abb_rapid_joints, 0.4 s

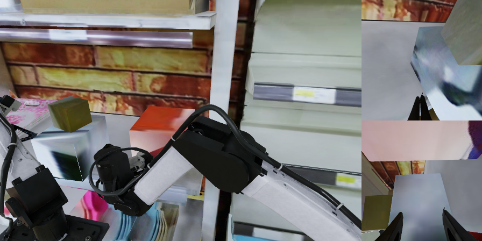R joints 79 153 99 47 46 94, 243 297 5, 83 55 -8, -6 -5 -100, 51. L joints 73 122 81 -81 61 108, 232 558 43, 76 -49 -42, -42 -87 26, 0. Camera -269 -45 413, 87 21 -45, 23 -97 0
T_ROB_R: MoveAbsJ [78.8,153.1,99.5,47.4,45.6,93.7], vmax, fine, tool0;
T_ROB_R: g_MoveTo 51.0;
T_ROB_L: MoveAbsJ [72.7,121.7,81.3,-80.6,61.3,107.7], vmax, fine, tool0;
T_ROB_L: g_MoveTo 0.0;

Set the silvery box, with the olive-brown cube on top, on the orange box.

T_ROB_R: MoveAbsJ [79.1,154.3,101.2,46.7,47.0,92.9], vmax, fine, tool0;
T_ROB_R: g_MoveTo 49.8;
T_ROB_L: MoveAbsJ [72.0,126.5,83.6,-81.8,62.9,111.1], vmax, fine, tool0;
